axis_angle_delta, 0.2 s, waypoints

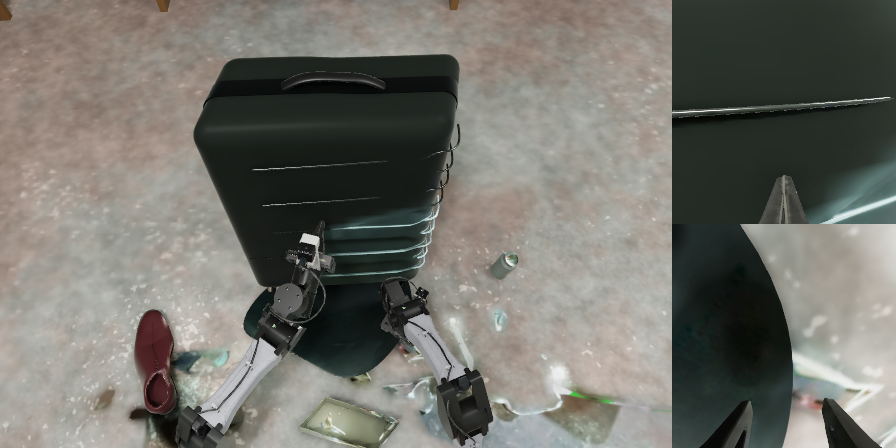R 398 -180 54, 15 -10 -98, -54 -84 0, 52. L 508 33 472, 93 -26 25, -27 -96 -1, 0. Camera 16 -13 1436, 46 1 -89, 0 -100 -1

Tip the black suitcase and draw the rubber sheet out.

right position: -0.1 -0.1 0.0; rotation: -0.04 1.00 0.03 0.5; gripper: 5.1
left position: -0.1 0.0 0.2; rotation: -0.64 -0.76 0.10 0.6
